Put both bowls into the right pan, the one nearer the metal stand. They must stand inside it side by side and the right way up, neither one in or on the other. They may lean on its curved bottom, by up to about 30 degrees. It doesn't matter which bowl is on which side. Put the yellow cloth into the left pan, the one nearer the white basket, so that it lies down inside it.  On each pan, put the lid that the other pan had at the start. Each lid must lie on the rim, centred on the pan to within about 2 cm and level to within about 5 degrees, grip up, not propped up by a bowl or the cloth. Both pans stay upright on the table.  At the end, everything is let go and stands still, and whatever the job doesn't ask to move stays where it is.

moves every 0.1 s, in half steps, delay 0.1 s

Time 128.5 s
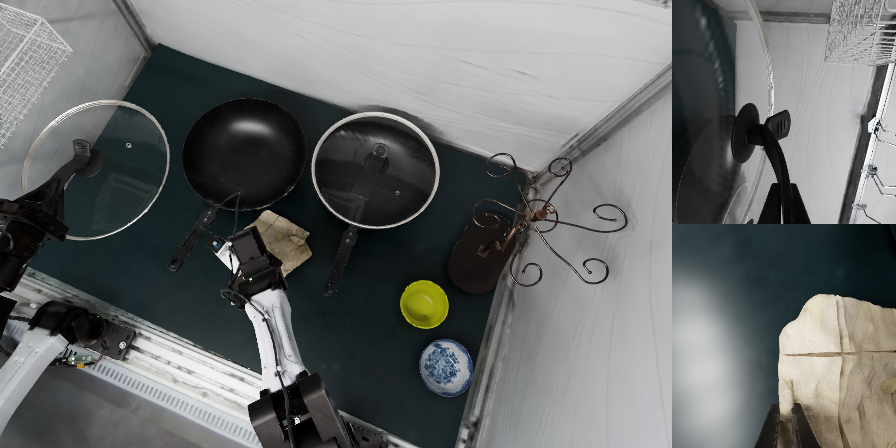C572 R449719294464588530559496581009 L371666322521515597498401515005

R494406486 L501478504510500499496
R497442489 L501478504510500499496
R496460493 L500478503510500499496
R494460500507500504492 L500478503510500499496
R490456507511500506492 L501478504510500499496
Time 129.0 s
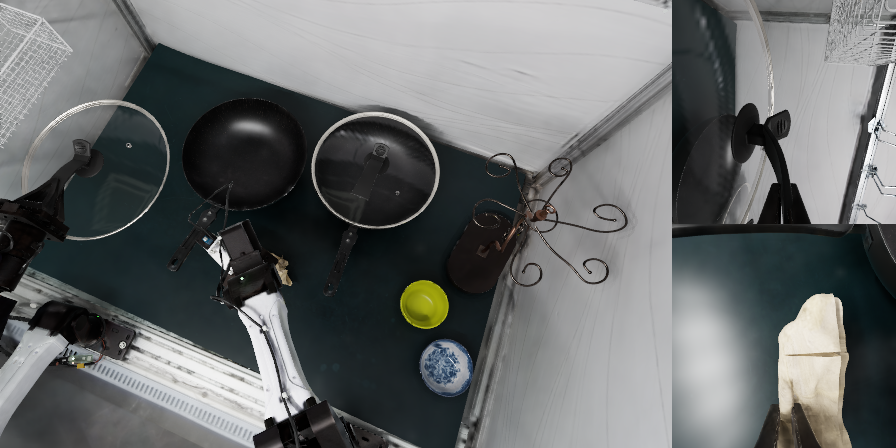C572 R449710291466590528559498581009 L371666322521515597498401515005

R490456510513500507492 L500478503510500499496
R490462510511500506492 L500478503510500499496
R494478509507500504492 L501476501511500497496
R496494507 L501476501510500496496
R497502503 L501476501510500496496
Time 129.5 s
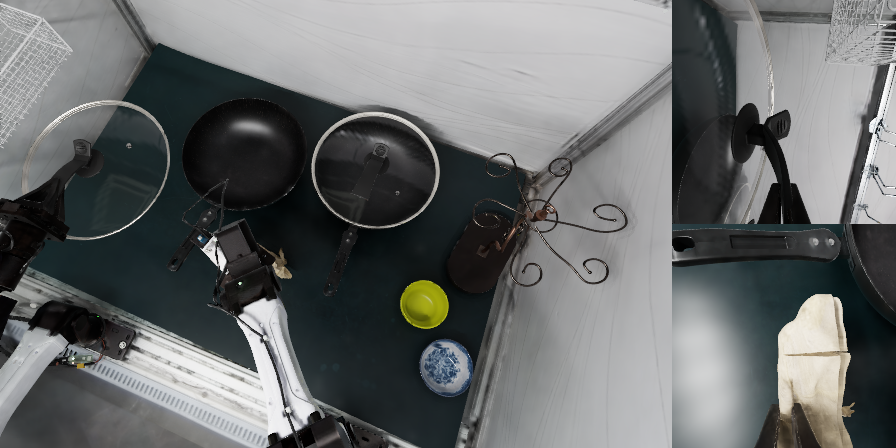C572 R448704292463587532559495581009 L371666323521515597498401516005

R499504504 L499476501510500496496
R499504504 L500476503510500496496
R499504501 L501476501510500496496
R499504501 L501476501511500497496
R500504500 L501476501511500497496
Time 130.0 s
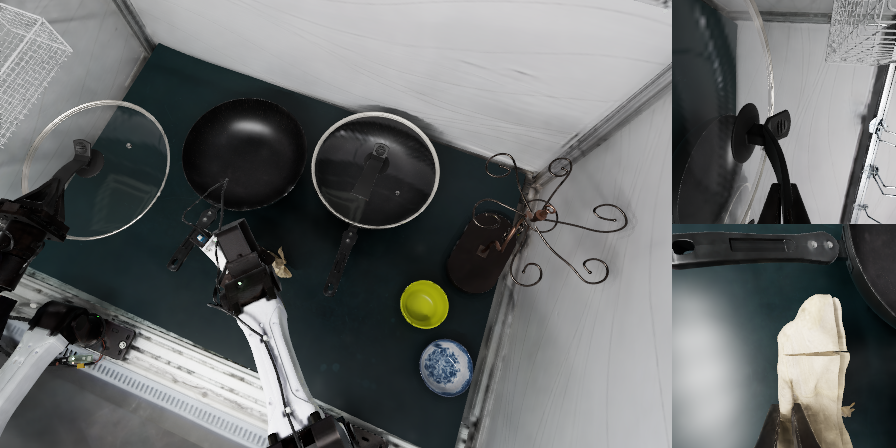C572 R448704292463587532559495581009 L371666323521515597498401516005

R500504500 L500476503510500496496
R500504500 L499476501510500496496
R501506499 L500476503511500497496
R501506499 L501476501511500497496
R500504500 L501476501511500497496
R501506499 L501476501511500497496
R501506499 L500478503510500499496
R501504499 L500478503508500497496
R501504499 L500478503508500497496
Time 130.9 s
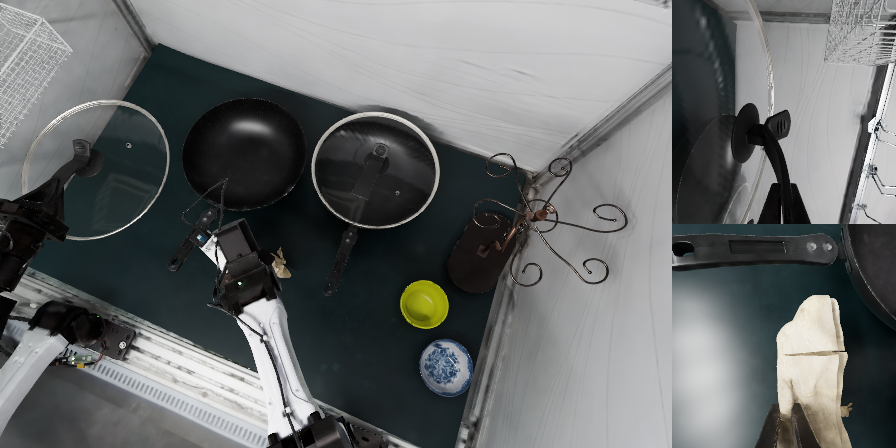C572 R448704292463587533559495581009 L371666322521515597498401515005

R501504499 L501478504510500499496
R500504497 L501478504510500499496
L501478504510500499496
L500478503510500499496
L500478503510500499496
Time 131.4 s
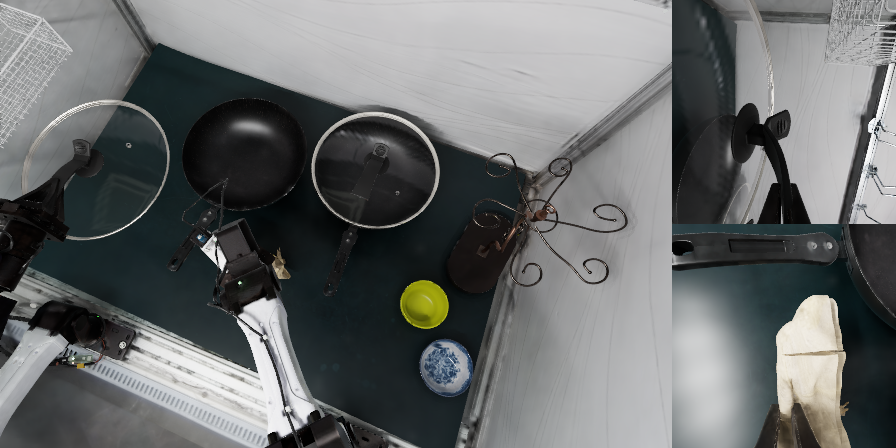C572 R448704292463587533559495581009 L371666322521515597498401515005

L500478503510500499496
L501478501510500499496
L501478501510500499496
L500478503510500499496
R503472506500508503492 L499478504510498499496
R502442513500516506492 L500478503510500499496
R503396523501528510492 L500476503510500499496
R502360533506536514492 L499476501511500497496
R510352547507544515492 L501476501511500497496
R519364552506548514492 L501476501511500497496
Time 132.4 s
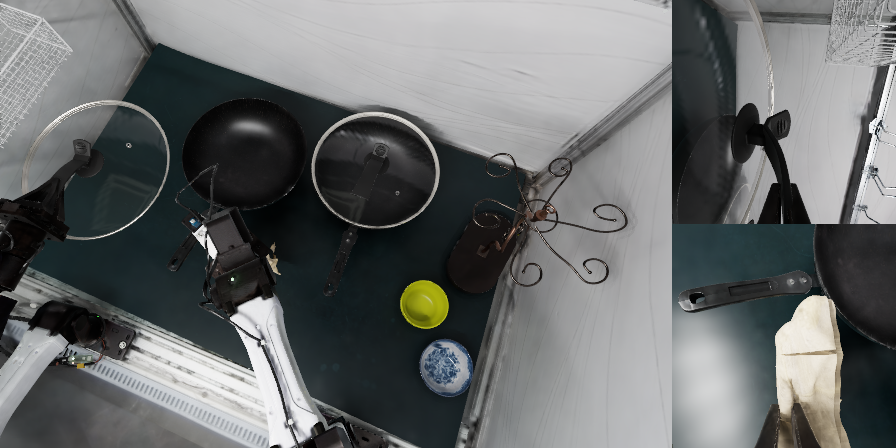C572 R446689297461584539567497574009 L371666323521515597498401516005

R525410566504542510492 L501476501511500497496
R532458579503538506492 L499476501511500497496
R536490586501532504492 L499476501511500497496
R529498562503524503492 L501476501511500497496
R525486569510520504492 L503476503510500499496
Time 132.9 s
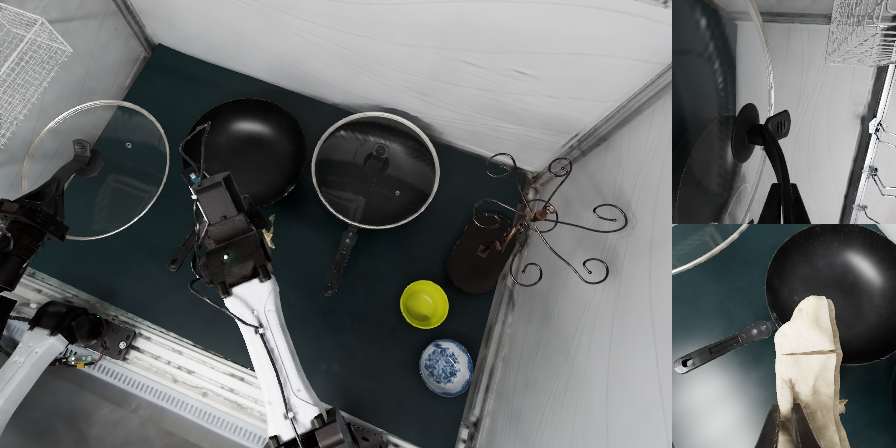C572 R448676310464579549581500558009 L371666322521515597498401516005

R520474579517518506492 L503478503510500499496
R521472602521520507492 L499478504510500499496
R519476586520518505492 L500478503510500499496
R519478586520516505492 L500478503510500499496
R518474590521516507492 L503478503510502499496
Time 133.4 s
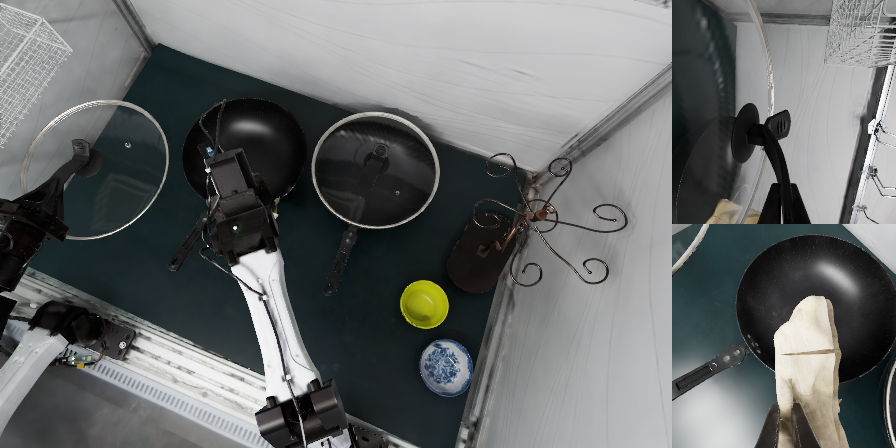C572 R451677323467577555586501551009 L371666322520515597498401515005

R519468606526518508492 L501478504510500499496
R519470586521518507492 L503478503508500497496
R521474585520518505492 L503478503508502497496
R521470590521518507492 L500478503510500496496
R522468606524520507492 L500476503511500497496
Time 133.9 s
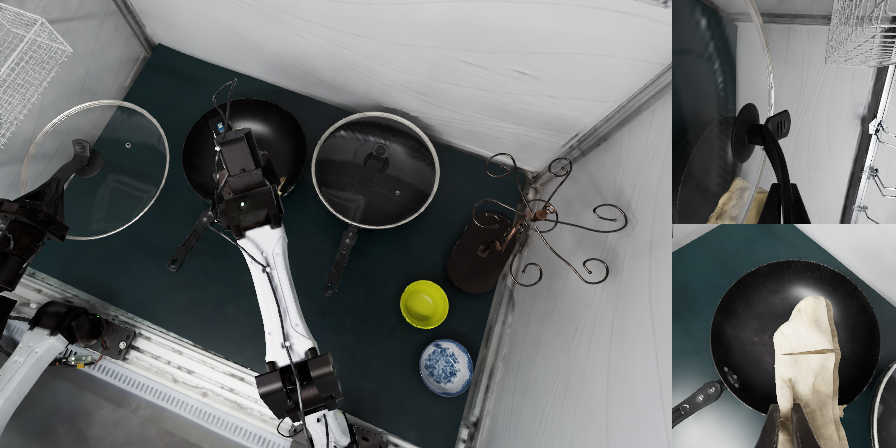C572 R452678337468572562589501545009 L371666323521515597498401516005

R523474585520518505492 L501476501511500497496
R525492580516518504492 L501476501511500497496
R523504579513516504492 L501476501511500497496
R522506583514516506492 L500476503511500497496
R520532565506514503492 L500476503511500497496
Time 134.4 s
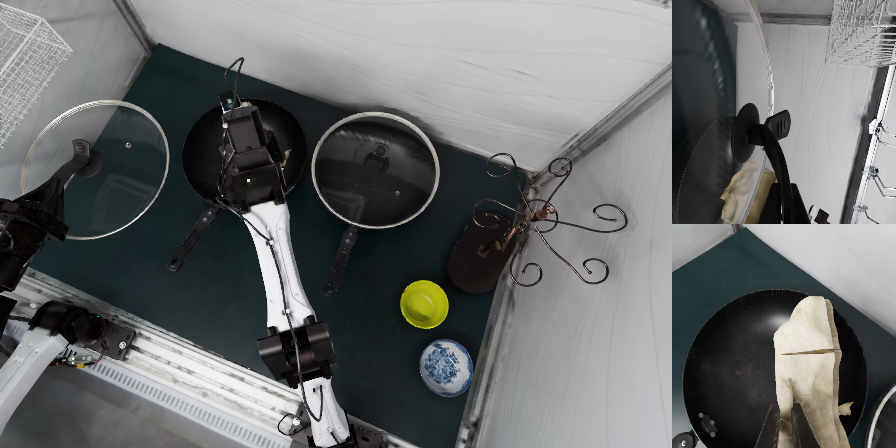C572 R454680352470567568592502539009 L371666323521515597498401516005

R519552544499512501492 L500476503511500497496
R514548531497510500492 L501474501511500497496
R504550524494508503492 L501474501511500497496
R497556523493506504492 L501472501511500497496
R493550521494506506492 L500472503511500497496
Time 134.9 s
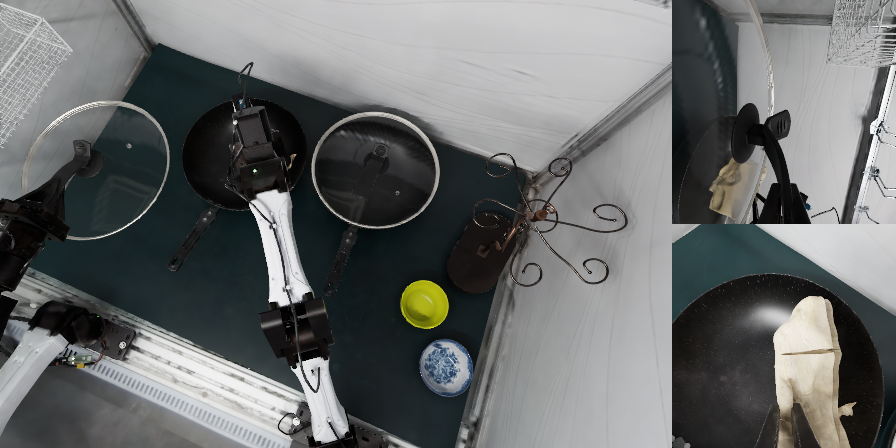C572 R455694357472571564594505535009 L371667323521515597498401516005

R472542514494506511492 L500474503511500497496
R448534505493504518492 L500472503511500497496
R442522505495504520492 L501472501511500497496
R425522502495502523492 L501472501511500497496
R414526499493502527492 L500474503511500497496
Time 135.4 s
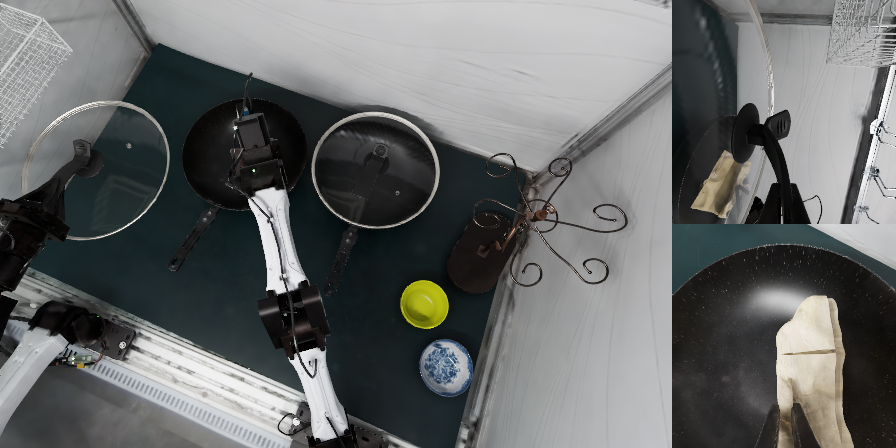C572 R450705358469574559594514532009 L371667323521515597498401516005

R422522499495502526492 L500474503511500497496
R428530502495502526492 L500474503511500497496
R432538506496504527492 L501474501511500497496
R449534509496504521492 L501474501511500497496
R455546509495502520492 L500474503511500497496
